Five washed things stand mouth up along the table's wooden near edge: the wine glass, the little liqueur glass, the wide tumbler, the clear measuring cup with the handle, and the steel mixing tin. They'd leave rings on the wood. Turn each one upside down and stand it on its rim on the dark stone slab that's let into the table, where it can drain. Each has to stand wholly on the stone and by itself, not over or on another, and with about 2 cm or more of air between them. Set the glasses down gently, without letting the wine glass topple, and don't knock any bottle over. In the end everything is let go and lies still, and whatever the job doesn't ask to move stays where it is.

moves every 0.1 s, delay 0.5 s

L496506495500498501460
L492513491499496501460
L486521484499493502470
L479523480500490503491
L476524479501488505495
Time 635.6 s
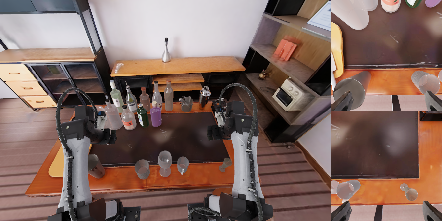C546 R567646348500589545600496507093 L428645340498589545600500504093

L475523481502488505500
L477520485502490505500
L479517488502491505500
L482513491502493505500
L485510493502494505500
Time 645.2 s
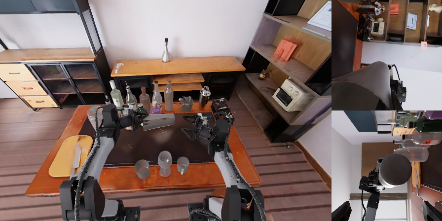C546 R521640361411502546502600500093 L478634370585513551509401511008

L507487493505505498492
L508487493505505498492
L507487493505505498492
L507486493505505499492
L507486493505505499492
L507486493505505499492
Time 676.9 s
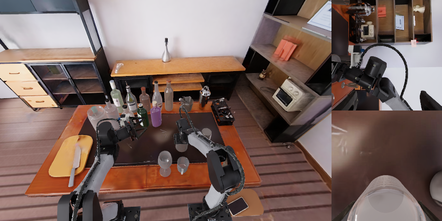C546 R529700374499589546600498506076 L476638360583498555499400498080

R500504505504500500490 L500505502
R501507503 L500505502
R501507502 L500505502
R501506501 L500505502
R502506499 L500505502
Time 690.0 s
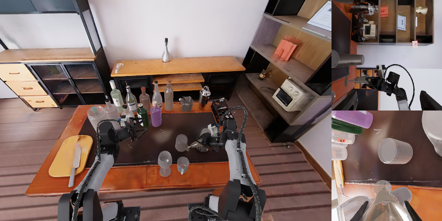C546 R546671352443571542575566490045 L476640361583500556499400502080

R460463514503497525490
R462466513502497524490
R462464513502497524490
R462461515503497525490
R464463514503497523490
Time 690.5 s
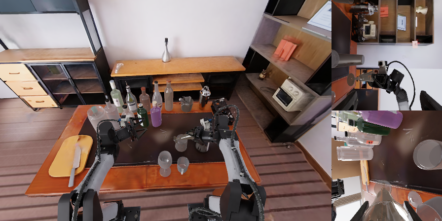C546 R531662358427553543556582494045 L476640361583500556499400502080

R468464513504497522490
R473465512504497519490
R477467509505497517490
R481470507505497514490
R485473505505498511490
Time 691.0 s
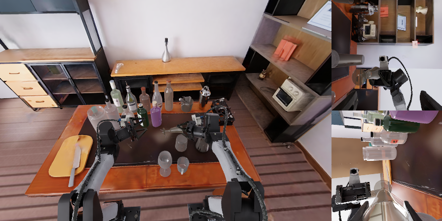C546 R514653364414530541531595495045 L476640361583500556499400502080

R489477503504498509490
R492481502504499507490
R493484502503499506490
R492486502503499506490
R492486503503500506490
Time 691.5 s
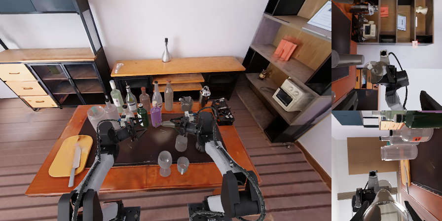C546 R506647368409515540514599496045 L476640361583500556499400502080

R492486503503500506490
R495487502503500504490
R497489502503500503490
R499490501
R499491501
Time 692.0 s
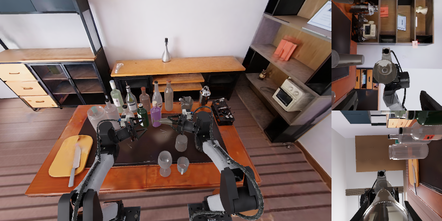C546 R502643369408507538507600498045 L476640361583500556499400502080

R500492501
R500492501
R500493500
R500493500
R500492500
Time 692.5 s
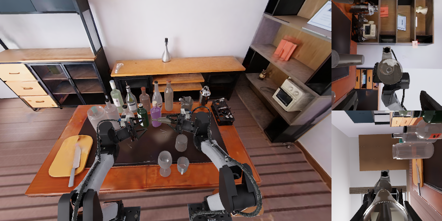C546 R500642369407504537503600498045 L476640361583500556499400502080

R500493500
R500493500
R500493500
R500493500
R500493500
R500493500
R500494500
R500494500
R500495500
R500495500
R500495500
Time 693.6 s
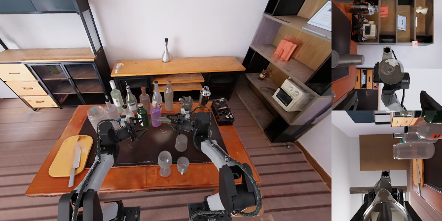C546 R500642369407503537503600499045 L476640361583500556499400502080

R500495500
R500495500
R500495500
R500495500
R500495500
R500495500
R500496500 L501499503
R500496500 L502498506501500501500
R500497500 L506496513501501502500
R500498500 L510494519
L518496521500500503500
R500499500500500500490 L522500521
L521503518
L517504517
L510503513500497501500
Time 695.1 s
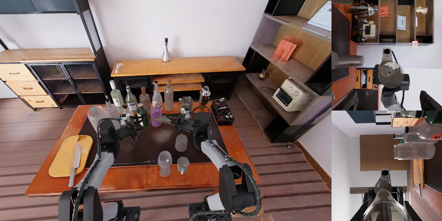C546 R500641369407503538502600499045 L476639363584501555500400502080

L505501509
L501500505
L500499503
L501499503502499501460
L501499502502499501460
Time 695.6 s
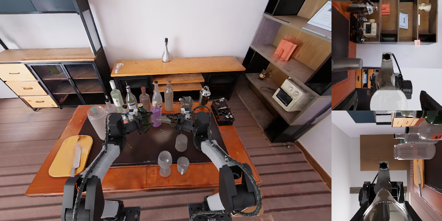C546 R500641369407502538502600500045 L485639370585503553502400502080

L501499502502500501460
L501501502501500501460
L501501501501500501460
L501501501501500501460
L501501501501500501460
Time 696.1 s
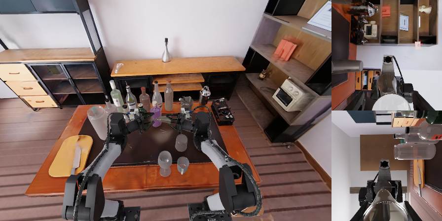C546 R500641370407503538502600499045 L485639371584503555502400502041

R500500500500500500531
R500500500500500500531
R500500500500500500527
hold
R500502499 L500497501
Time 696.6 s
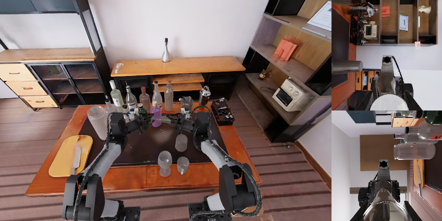C546 R500641370407503538502600499045 L485639371584503555502400502041

R500502499 L500497501
R505503500 L497497500
R510503500 L493497499
R519505498500499498500 L485498497500500501490
R526506496500499497500 L478500495500500503490
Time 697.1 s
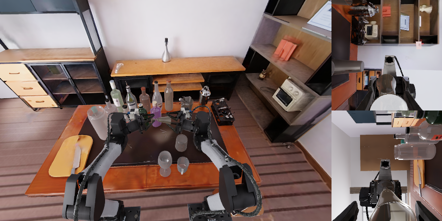C546 R500641370407502538502600500075 L486640371584504555503400502041

R523510489502497490519 L469507494500500509490
R514515481504494485519 L466511492501502515490
R504518474505492479510 L466517490502503521490
R499521470506490476500 L466523488501505524490
R499522476503492481500 L478523487499505518490
R498527475502492479500 L478532488496505519490
R498531473501493477500 L475538488495505521490
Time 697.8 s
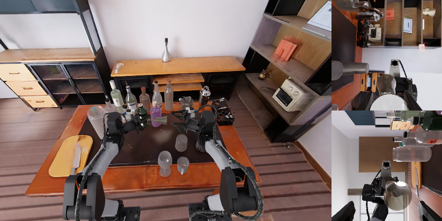C546 R508640370408505540506600501088 L478643372582509557508400504041

R498525478501494481500 L478530491496504516490
R499523475502494480500 L473530491497502519490
R500524474503494478500 L472533490496502521490
R501521478502495482500 L477525493497502517490
R501520477503494480500 L472527493497501519490
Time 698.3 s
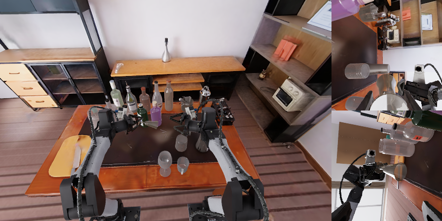C546 R508642362409524534529595513093 L467648372577528557534406500041

R502521475504494477500 L470531492497501521490
R501518479503495481500 L475524493497501517490
R502519477503495480500 L471526494497501518490
R504520476504495477500 L469528494497501521490
R503518481502495481500 L474523495497500516490
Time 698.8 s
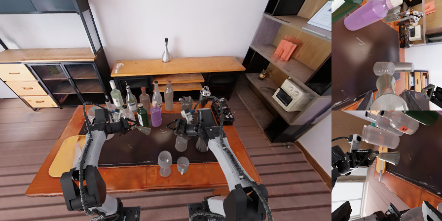C546 R507647355414542530549585521093 L457657371569548555556417501041

R504518479503495480500 L471525495497500518490
R505519478504495477500 L467527495497500521490
R504518480502496481500 L472522496498500517490
R505516480503496479500 L469525496497500519490
R507518480504496477500 L467529495497500521490
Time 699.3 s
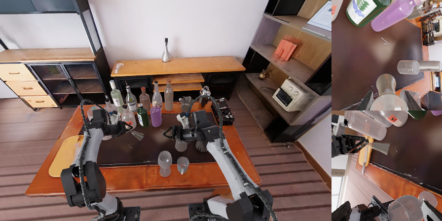C546 R506651347424559529565569531093 L447666370556564553575434501041

R506516483502496481500 L473526495497499516490
R507517481503496479500 L469530495497499518490
R509517480504497477500 L465533495497499520490
R507515483503497480500 L471529496497499516490
R508515483504497479500 L470531496497499517490
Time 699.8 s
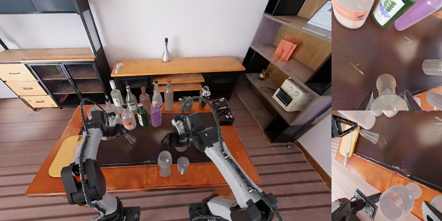C546 R505654339439573530578548541093 L436674370537577552590456500041

R510515485504498478500 L471532497498499517490
R509514487503498482500 L476528496498498514490
R510514488502499483500 L480529496498498510490
R511514491501501484500 L484527497499498507490
R509513491500500486500 L488524497500498505490
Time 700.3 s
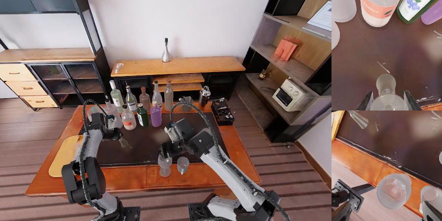C546 R504657332453583531583528549093 L426682370519584550598478500041

R508512491500500487500 L491524497499498502490
R509513493500501487500 L494521497
R508513494499501488500 L495517498
R507512496498502489500 L496517496
R507511497498502490500 L496517495
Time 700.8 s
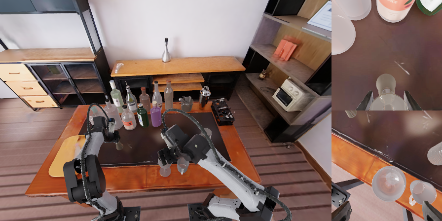C546 R504659327465587535583511555093 L420691369507587549600492500041

R507511496498502491500 L497518494
R507511496498502492500 L497519493498498499490
R507510497498502493500 L497519494
R507510498497502494500 L497516494
R507510498497502495500 L497513494499498499490
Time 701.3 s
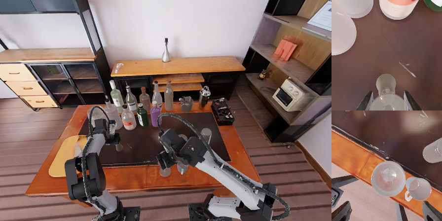C546 R505660325472588537583502556093 L419695370506586550600494499041

R506509498497501495500 L497511494499498498490
R506509499497501495500 L498511493498498498490
R506509499497501495500 L498511492497498498490
R506510498497501495500 L499511492497498498490
R506509498497501495500 L499511492497498498490
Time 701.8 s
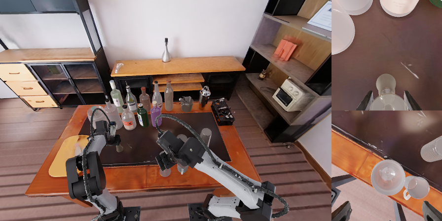C546 R505660325474589538583500556093 L419698370505586550600494499041

R506509498497501495500 L499511492497498498490
R506510499497501495500 L499511492497498498490
R506510499497501495500 L499511492497498498490
R506509499497501495500 L499511492497498498490
R506510498497501495500 L500511491497498498490
R506509498497501495500 L501511491496498498490
R506509499497501495500 L501511490495499498490
R506509499497501495500 L501511490495499498490
R506510499497501495500 L501511490495499498490
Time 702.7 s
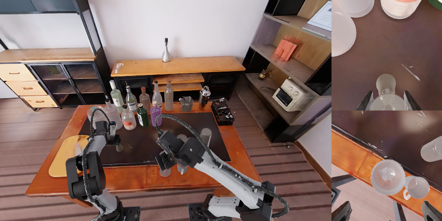C546 R505660325474589538583500556093 L419698371505585552600495500041

R506509498497501495500 L501511490495499498490
R506509499497501495500 L501511490495498498490
R506509499497501495500 L501511490495498498490
R506509499497501495500 L501511490495499498490
R506509498497501495500 L502511490495499498490
R506509498497501495500 L502511490495499498490
R506509499497501495500 L502511490495499499490
R505508499497501496500 L502511490495499499490
R505507499498501496500 L502511490495499499490
R504507499498501496500 L502511490495499498490
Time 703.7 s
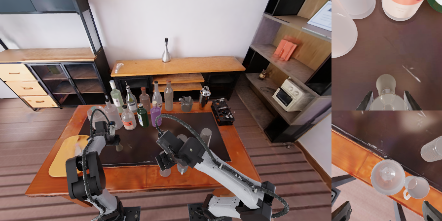C546 R505660324475589538583499556093 L418698371505585553600494500041

R505507500498501497500 L502511490495499498490
R504507499498501497500 L502510490495499498490
R503510501498501497500 L501508492495499499540
R502514502498501496500 L501506493495499499540
R500524506497501496500 L501503496495499499534
R498534509497501496500 L499495502497499499500
R496543511497501495500 L499490505
R494544512497501496500 L498485508
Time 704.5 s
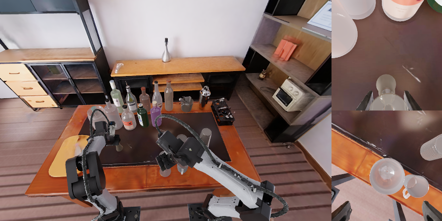C546 R505660324476589538583499556093 L418698371505585553600494500045

R492542514498500497500 L499474507
R492541515 L499466505
R492538513 L501454504502499498500
R493536511 L504446502502499497500
R495526507 L505454500502499497500
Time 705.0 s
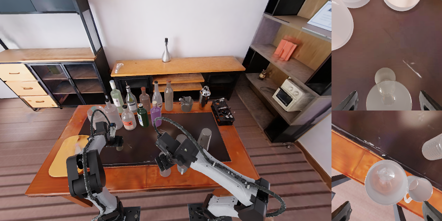C546 R504670327479591536583497555093 L418700369506588548600493501079

R497521505 L513456496503499490513
R499519504 L522459492502500483513
R501518501497499497460 L530457492502500476508
R503518499496499496460 L535453493504499473500
R503516497496499497460 L539453492504499470500
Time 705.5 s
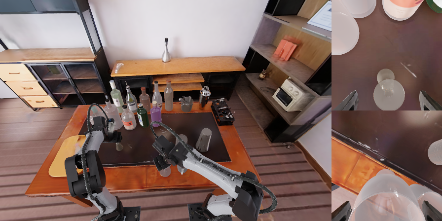C546 R501681332480591537584497554093 L418690371506588548600492501079

R503516497496499497460 L541454490504499468500
R503516497496499497460 L541452491505500468500
R503516497496499497460 L541451491505500467500
R503514497496499497490 L541449491505500467500
R503512496496499497490 L541448492505500467500
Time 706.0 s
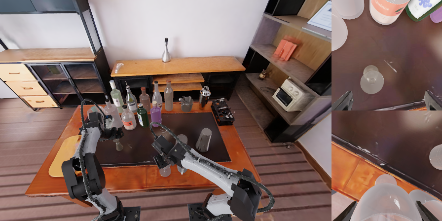C546 R500682333479590538584497554074 L425681369525584547595470503092

R505503495496499497490 L541448491505500467500
R506494495496500497490 L541449490505500467500
R507486499495501502490 L541451489504500466500
R508477502494502507490 L541453489504500466500
R508471509493504515490 L541452491505501466500
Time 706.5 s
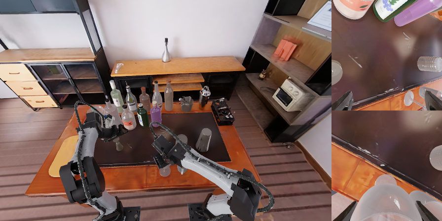C546 R499682334478590538584497554074 L437671367552570549578438506092

R504466514494504522490 L541450491506502467500
R501463515495504527490 L540448492507502468500
R497461515496503530490 L537448493507502468500
R493459516496502532490 L533449494507502471500
R491458517497502533490 L529450495508503475500
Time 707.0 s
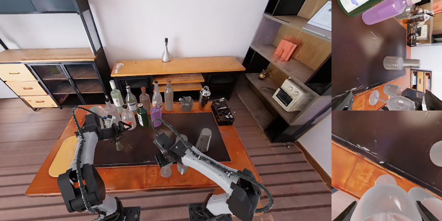C546 R502681334478592533586502552074 L448661364569549553553416508092

R490456517498502533490 L524451496509503479500
R489454517498502534490 L520454495509503483500
R489453518498503534490 L516459494509503487500
R490453518497503535490 L513464493509503491500
R490453519497503535490 L510470493508503495500
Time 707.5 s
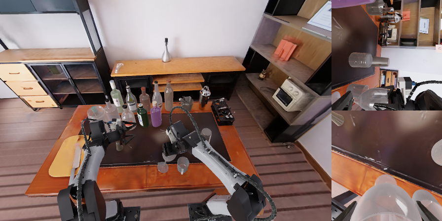C546 R506675342458587527587530538074 L460653361580521557519402510092

R491454519496503535490 L508475493507503497500
R492456519496503534490 L506479493507503499500
R493457518496503534490 L506482493506503500500
R494459516495503534490 L506485493506503501500
R495460516495503534490 L506485493506503501500
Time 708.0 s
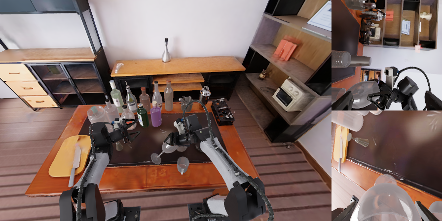C546 R507666351432568528574563525074 L465645362582504558499400507092

R496459516495502533490 L506485493506503501500
R497458516496502531490 L506485493506503501500
R497462511499500525490 L506485493506503501500
R497464508500499522490 L506485493506503501500
R498467507501499519490 L506486493505502501500
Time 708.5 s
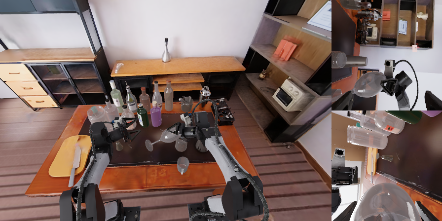C546 R507657359417546532552585513074 L465644362582502558498400506092

R499470506501499517490 L504489495504502500500
R500472505501499515490 L502493498
R500475503502499512490 L501496500
R500476502503499511490 L500498501
R501477502503500510490
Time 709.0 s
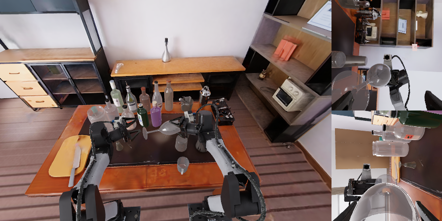C546 R507649366409521536523597501074 L466642360583501556499400504092

R501478503502500510490
R501480502503500508490
R501483500503499506490
R501486498504499504490
R501488497504499503490
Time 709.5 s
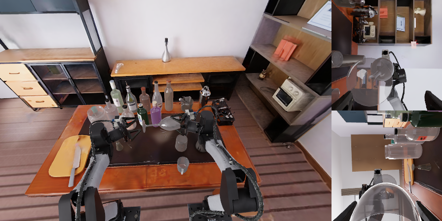C546 R507645369408510538510600498074 L467640360583500556498400501092

R500489497504499502490
R500490497504499501490
R500490497504499501490
R500490497504499501490
R500490498504499501490
